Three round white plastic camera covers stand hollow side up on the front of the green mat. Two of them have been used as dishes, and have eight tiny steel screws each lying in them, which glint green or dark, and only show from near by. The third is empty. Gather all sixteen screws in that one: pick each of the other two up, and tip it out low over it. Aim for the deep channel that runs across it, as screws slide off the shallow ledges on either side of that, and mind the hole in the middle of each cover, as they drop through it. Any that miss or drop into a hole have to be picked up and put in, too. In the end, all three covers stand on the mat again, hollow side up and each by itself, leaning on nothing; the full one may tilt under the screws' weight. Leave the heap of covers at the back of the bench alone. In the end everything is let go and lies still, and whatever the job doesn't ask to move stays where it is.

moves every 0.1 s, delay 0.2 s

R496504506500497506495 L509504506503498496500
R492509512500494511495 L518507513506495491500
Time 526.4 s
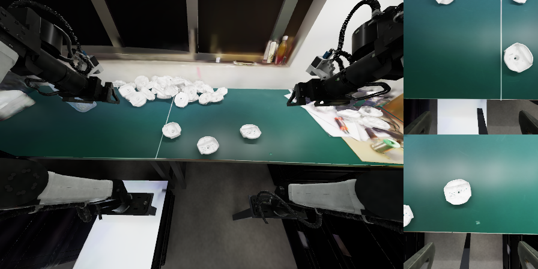C551 R588562337500588547600499501094 L408566343500589546600500500094

R493516517499492515488 L530515515507495487489
R494520520498491517491 L538514514508495484489
R494521521499491518495 L541512512510495483494
R495521521500491518491 L542510511510494482491
R495521520500491517491 L542512510509494482491
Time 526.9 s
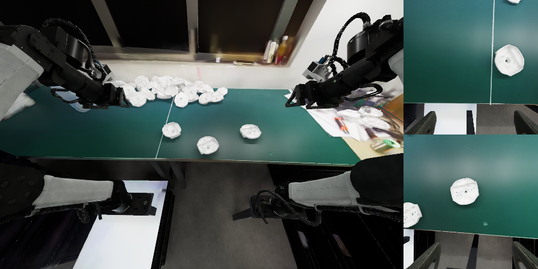C551 R588569342485589542599515503081 L418575346509589546599489503084

R497520519500491517495 L541512510508495482495
R497522519500492517490 L541512510508495481492
R497523517500492518491 L542512509508495481492
R497523516500492518495 L543510509508496481495
R497523516501493518491 L543509509508496480491
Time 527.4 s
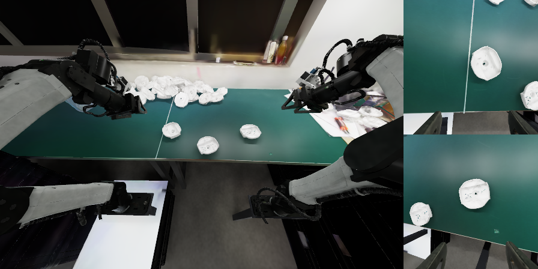C551 R590578348468587537595532506065 L431585346520585548596473508070

R497523516501493519491 L543508509509496480492
R496523515501493519495 L543508508508496480500
R496524514501494519490 L544506507509496479491
R496524513501494520491 L544504508509496478491
R496522512502495520500 L543503507509496478495
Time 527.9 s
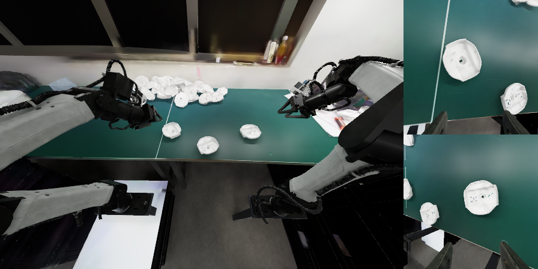C551 R591590354450581532586550509052 L447596346534580550589456510058

R496524512502495521500 L544502506508496476493
R495524512502496521500 L545501505508496475493
R495523512502496521500 L544499504508497475500
R495524512502497521500 L545498502508497475500
R495524513503498521500 L545499501508497475500
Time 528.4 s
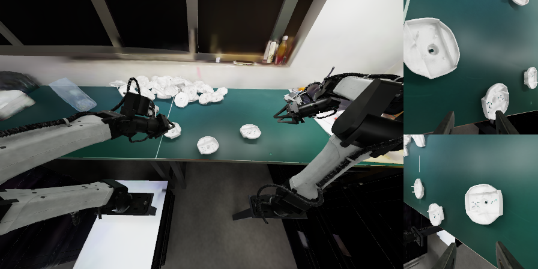C551 R592603359434570528574566510045 L462606344547570553577438513045

R496520513503499520500 L542501500506497476500
R496520513503500520500 L539503498505497476500
R497522514503501520500 L538501496505496475500
R497516511503501518500 L531496498505496478500
R498512507502501515500 L528497496504495479500
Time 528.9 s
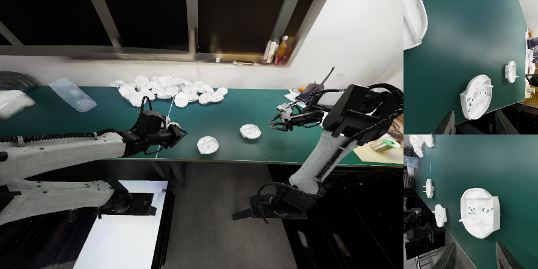C551 R591619363419554524557581510045 L479615338564556552558420514045

R498506505501502512500 L525495496504495480500
R498502503500502510500 L523499492503496483500
R498498502499502509500 L515500494502496488500
R498495502499502508500 L508497498502497491500
R498493501500502507500 L504497500502497494500
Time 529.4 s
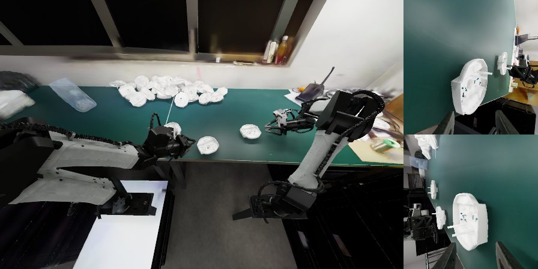C551 R591626364415547524551585511045 L488621332571548551546413518045

R498491500499502507500 L502501499501498496500
R498492500499502507500 L502503497500499498500
R498492500499502507500 L501503497
R497493499498502507500 L501503497501499499500
R497494497498501506500 L501504497500499500500
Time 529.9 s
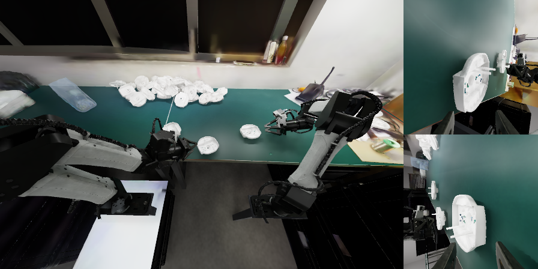C551 R592626365415546525550586512045 L489624330573547550543412520045

R497496497498501504500 L500504498
R498497498 L500502499
R499499499
hold
L500497502
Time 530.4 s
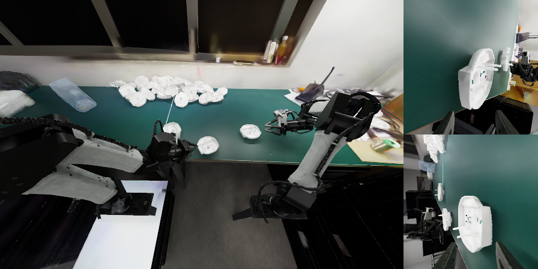C551 R591625365413541526545589510045 L490626328573549549544413522045

L500497502
L500498502
hold
hold
hold
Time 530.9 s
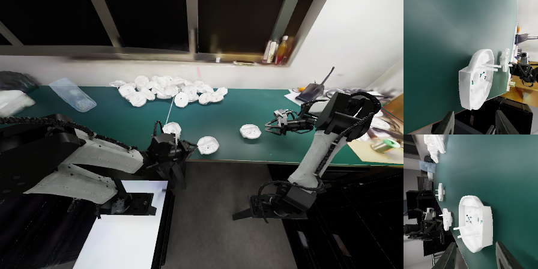C551 R591625365413541526545589510045 L490626329572547550543412521045

hold
hold
hold
R500511497 L500510498
R499521496 L501518498
R497528495 L503523498
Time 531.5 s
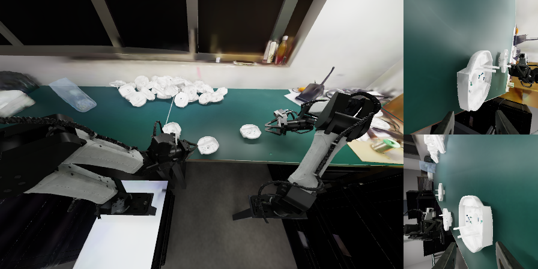C551 R591625365413541526545589510045 L490625329572546551542412520045

R497532498 L505517502
R493526502 L512503509503499496500
R488519505 L513501511502499498500
R484511508 L515501512
R482506509 L515501512
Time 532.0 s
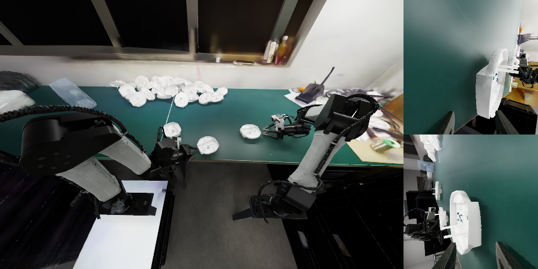C551 R589632363412541525544589508045 L491633329573546551542412520044

R485505509502498497500 L511501510
R488504508503497494500 L509501509
R490503507504497493500 L509501508
R490503506504497493500 L510500509
R492503506504497493500 L508500507
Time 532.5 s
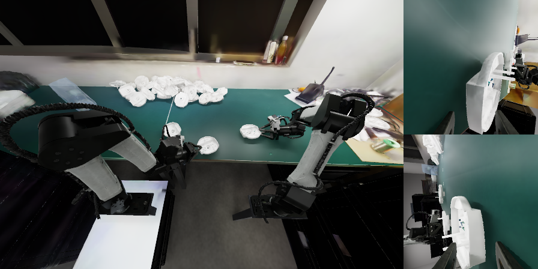C551 R585633364411537527540592505045 L495633332573545552541411520044

R492502506504497493500 L507500507
R493501505504497493500 L507501506
R494502504504497493495 L506502505498499502495
R495503504504497493495 L505503504498499501495
R497502503504497494494 L503504503498500501494
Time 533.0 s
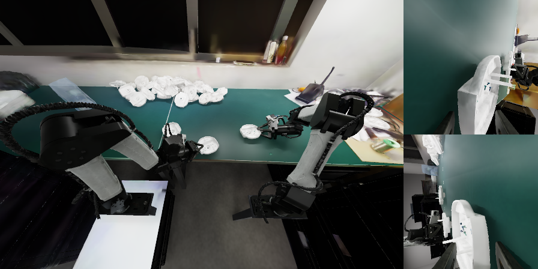C551 R582633365411538527540591505044 L497632333573545552541411520043

R498501503504497494494 L503503504499500501494
R497500503504497494494 L503501504499500501494
R497499503504498495494 L504499504500500501494
R497498503503498495494 L504499504500500501494
R498497503503498496494 L503500504500500501494
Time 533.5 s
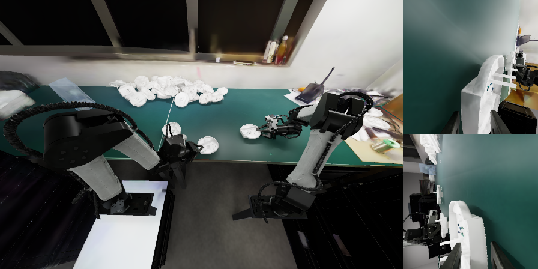C551 R582634365412539526542591506033 L497633333572546551542412521033

R500496503503499496494 L501501502499500501494
R501495502502500498495 L500502501
R501496501 L499502500
R501498500
hold
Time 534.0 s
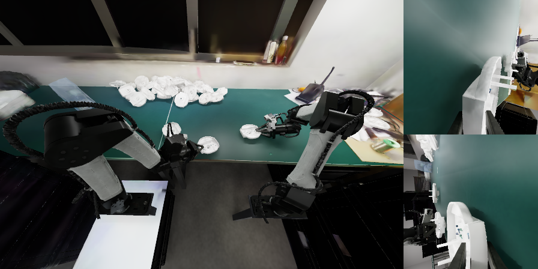C551 R581634366413542525546589509023 L498633334572547551542412521024

hold
R500500499499500501495 L501499501501500499495
R500501499499500501495 L501499500501500500495
R500500499499500501494 L501499500501500500494
R500500499500500501494 L500498501501500499494
R500500499499500501495 L500498501501500499495
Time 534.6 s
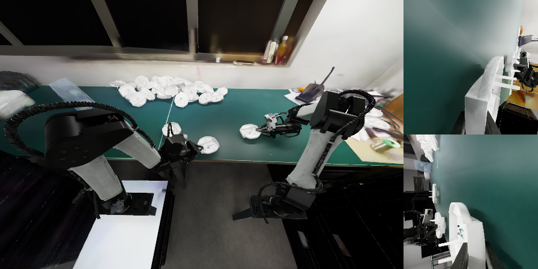C551 R581633366413542526546588509019 L498633334572548551543412522019

R500500499499500501495 L500498501501500499495
R499500500500500501507 L501498500501500499507
L501498501
L500498501
L500498501
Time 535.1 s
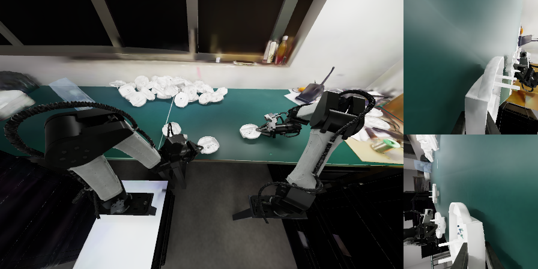C551 R581633366413542526546588509019 L498633334572548551543412522019

L500498500
hold
hold
hold
hold
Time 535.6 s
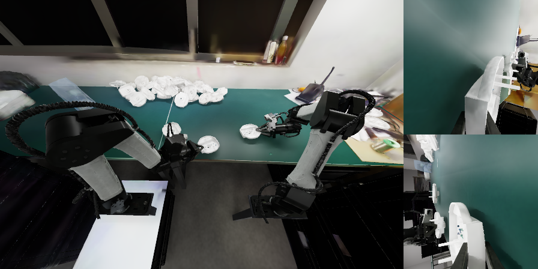C551 R581633366413542526546588509019 L499633334572546551542412521019

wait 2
L501499501501504502500
L503496502503509502500
L502489508508514503500
L501482514512518504500
L501474518516519504500
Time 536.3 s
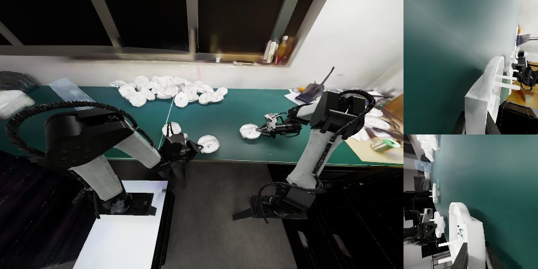C551 R581633366413542526546588509019 L498632335573546551544412518019

L503468517519519504500
L505464513520519503500
L506461512521518503500
L506461510522518503500
L505460509522517504500
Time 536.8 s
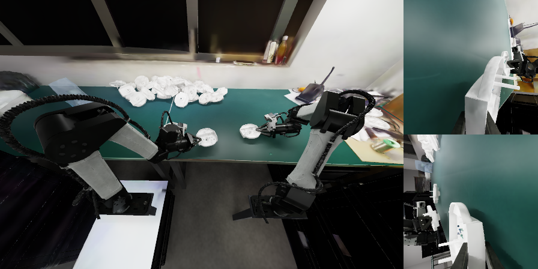C551 R581633366413542526545589510019 L496626344577541549550413494019

L506459508523516503500
L506458507523516503500
L506458506524516502500
L505458505524516502500
L505458503525516501500
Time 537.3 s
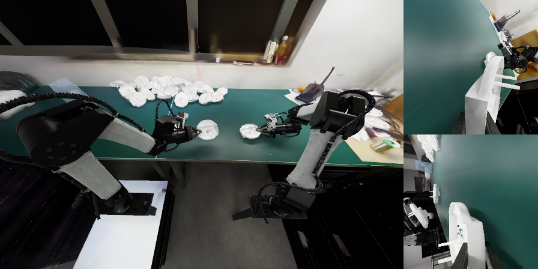C551 R581633366413542526545589510019 L496615350582532547551421465019

L505458501526516500500
L503467498523518500500
L502473496521519501500
L497484495512519504500
L493496493502519508500
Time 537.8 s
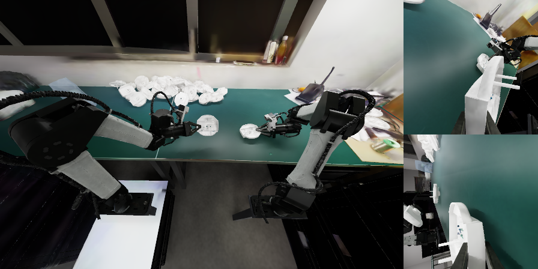C551 R581633366413542526545589509019 L495608352587525542547434441019

L489505491491516511500
L487509487484514513500
L487508483482513514500
L487507481481512514500
L486507479481512514500
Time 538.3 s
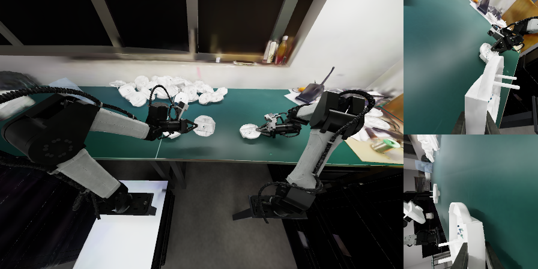C551 R581633366413542526545589509019 L491610354588536531547440436019

L485508477480511513500
L484509477479511513500
L484511477478511514500
L483515476477511515500
L482519474476511516500
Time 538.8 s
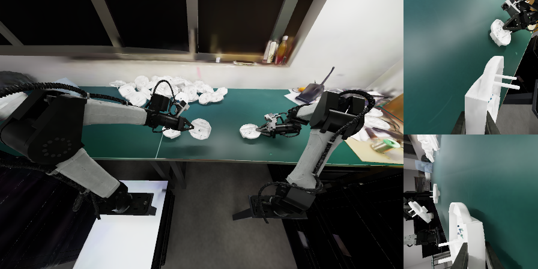C551 R581633366413542526545589509019 L486613353581556517554440441019

L479519473476511517500
L478516474477510517500
L476512474477510518500
L476508473477511518500
L475504473478512518500
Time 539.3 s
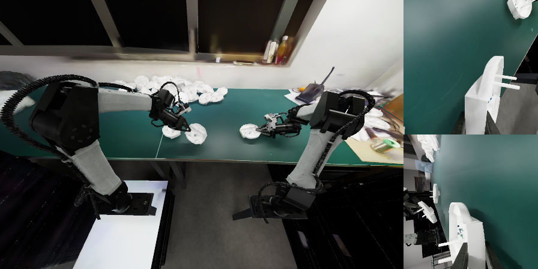C551 R581633366413542526545589509019 L481619352569572498560441445019

L473501472478512519500
L471496471480513519500
L470491472481514520500
L471486474486515519500
L472482476490515519500
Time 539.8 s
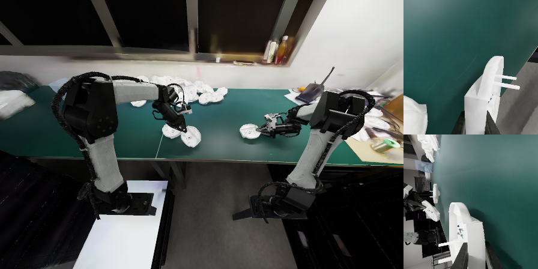C551 R581633366413542526545589509019 L475621352550585481565449443019

L474479476494516518500
L476478477497516518500
L479478477499516517500
L480476477500517516500
L480471482503517514500
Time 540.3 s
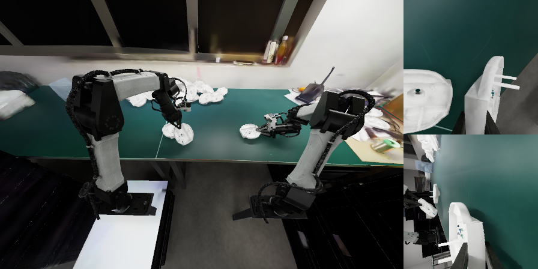C551 R581633366413542526545589509019 L467616354528594481563467430019

L480466486505517513500
L481463489507518511500
L483460492508519509500
L484459495509519506500
L484460497510519504500
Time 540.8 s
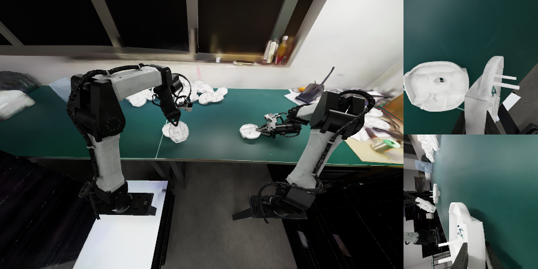C551 R581633366413542526545589509019 L463610357510599491550488414019

L485465493507515502500
L486469493505512500500
L490475491502507500500
L491479490500504500500
L493481489
